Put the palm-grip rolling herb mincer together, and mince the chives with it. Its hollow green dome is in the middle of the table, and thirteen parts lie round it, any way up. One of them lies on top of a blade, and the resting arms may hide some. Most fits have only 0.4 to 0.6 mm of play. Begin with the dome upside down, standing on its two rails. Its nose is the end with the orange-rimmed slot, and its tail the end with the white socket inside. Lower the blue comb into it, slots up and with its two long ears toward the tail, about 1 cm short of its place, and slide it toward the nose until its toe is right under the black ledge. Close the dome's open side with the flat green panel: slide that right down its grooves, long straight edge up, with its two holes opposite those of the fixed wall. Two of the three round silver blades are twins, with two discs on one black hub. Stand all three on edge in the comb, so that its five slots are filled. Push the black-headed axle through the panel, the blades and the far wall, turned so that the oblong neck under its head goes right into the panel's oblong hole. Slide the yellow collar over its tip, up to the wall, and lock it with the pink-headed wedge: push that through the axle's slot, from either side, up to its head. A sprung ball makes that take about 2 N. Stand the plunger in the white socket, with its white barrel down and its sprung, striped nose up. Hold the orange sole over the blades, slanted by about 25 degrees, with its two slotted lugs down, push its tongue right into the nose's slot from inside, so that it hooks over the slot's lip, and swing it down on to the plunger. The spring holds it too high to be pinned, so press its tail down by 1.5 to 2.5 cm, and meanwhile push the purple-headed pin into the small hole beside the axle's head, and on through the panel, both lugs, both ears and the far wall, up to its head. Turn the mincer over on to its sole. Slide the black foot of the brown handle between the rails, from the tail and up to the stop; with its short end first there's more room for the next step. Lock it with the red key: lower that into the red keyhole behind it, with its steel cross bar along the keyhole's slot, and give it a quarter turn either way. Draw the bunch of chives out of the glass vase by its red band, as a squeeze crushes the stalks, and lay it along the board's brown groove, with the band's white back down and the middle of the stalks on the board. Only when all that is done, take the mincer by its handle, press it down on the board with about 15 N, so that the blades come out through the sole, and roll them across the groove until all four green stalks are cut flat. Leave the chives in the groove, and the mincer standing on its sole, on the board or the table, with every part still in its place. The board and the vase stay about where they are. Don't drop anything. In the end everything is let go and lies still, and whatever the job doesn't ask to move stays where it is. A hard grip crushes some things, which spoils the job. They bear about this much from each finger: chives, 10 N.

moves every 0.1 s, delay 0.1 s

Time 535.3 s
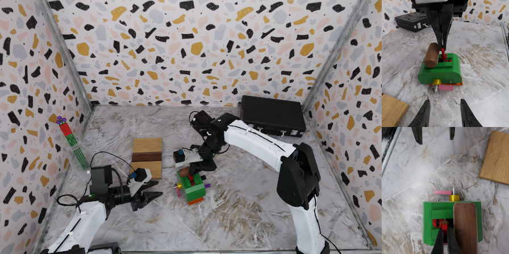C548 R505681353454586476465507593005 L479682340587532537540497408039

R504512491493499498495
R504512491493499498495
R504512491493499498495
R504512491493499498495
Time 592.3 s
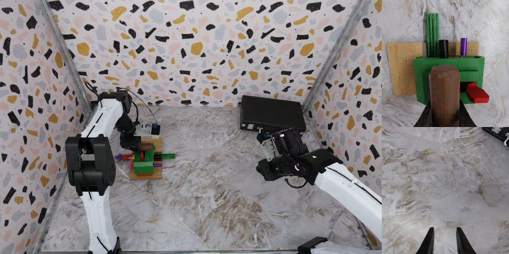C548 R567671355480585549591499541028 L454685384527596499507497400030

L500513513504500501490
L500513511503500501490
L500513511503500501490
L500513511
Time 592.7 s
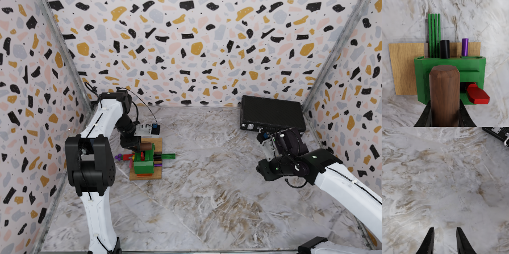C548 R567671355480585549591499541028 L454685384527596500507498400030

L500513511
L500513511
L500513511
L500513511
L500513511
L500513511
L500513511
L499512514504500501490
L499512517505500500490
L499512520506500500490
L499512522508500499490
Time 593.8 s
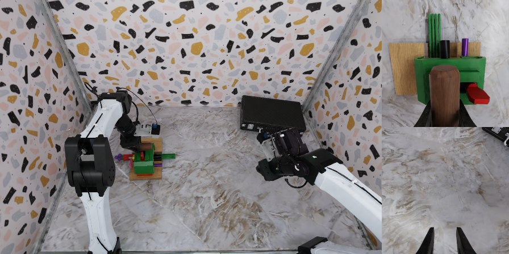C548 R567671355480585549591499541028 L454685384527596501507499400030

L499512521507500500490
L499511520506500500490
L499511520506500500490
L499511520506500500490
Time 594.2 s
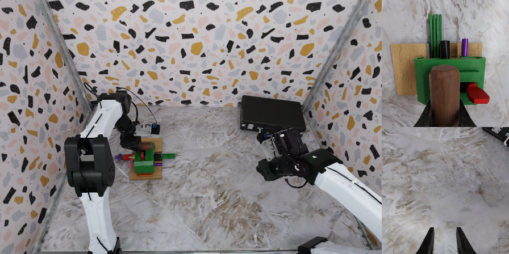C548 R567671355480585549591499541028 L454685384528596501507499400030

L499511520506500500490
L499511520506500500490
L499511519506500500490
L499511519506500500490
L499511519506500500490
L499511519506500501490
L499511519506500501490
L499511519506500501490
L499511520506501501490
L500500500500500500490
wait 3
L501503501501501500490
L501506503503501500490
L501507505504501499490
L501508508504501500490
L501508512504501500490
L500508515504501500490
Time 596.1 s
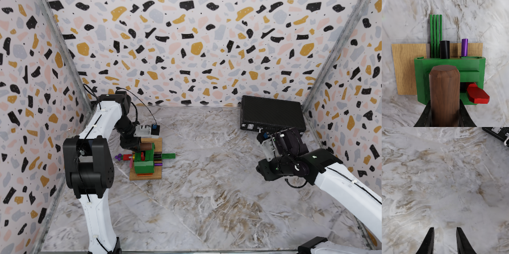C548 R567671355480585549591499541028 L454685384528596503507501400030

L500508515504501500490
L500508515504501500490
L500507515504501500490
L501507515504501500490
L500508515504501500490
L500508515504501500490
L500508515504501500490
L500507515504501500490
L500507515504501500490
L500507515504501500490
L500508515504501500490
L500508515504501500490
L500507515504501500490
L500507515504501500490
L500505515504501500490
L500502514503501500490
L501500514503501500490
L501497514503501499490
L500497513504501499490
L501498513504501500490
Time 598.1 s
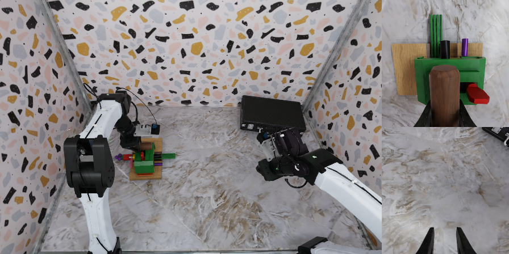C548 R567671355480585549591499541028 L454685384528596502507500400030

L500498513504501500490
L501498513504501500490
L500498513504501499490
L500498513504501499490
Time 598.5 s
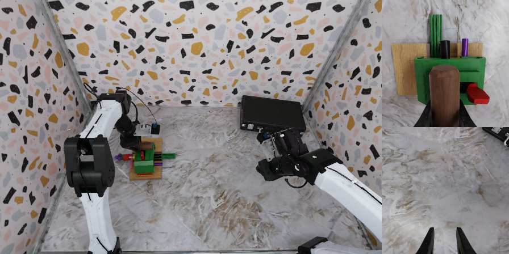C548 R567671355480585549591499541028 L454685385528596502507500400030

L501498512504501500490
L501498510504501500490
L500498508504501500490
L500499507504501500490
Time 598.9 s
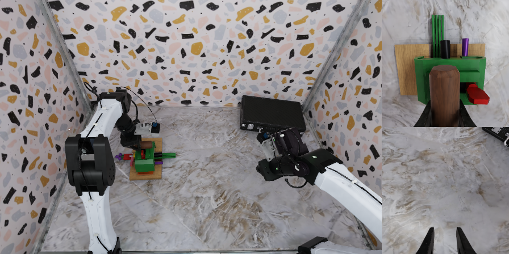C548 R567671355480585549591499541028 L454685386528596503507501400030

L500499506503501500490
L500499505
L500499502
hold
